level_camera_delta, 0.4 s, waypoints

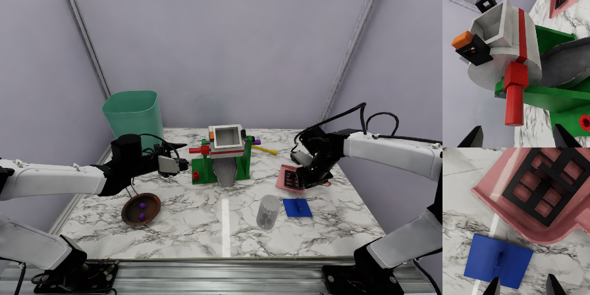R 314 546 447, -3 98 19, 95 -3 31, 38. L -123 444 495, 78 21 59, 8 90 -42, 60. Camera 636, 1 64 77, 100 -1 0

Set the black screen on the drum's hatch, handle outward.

R512497559496424502499 L500500500499500500500
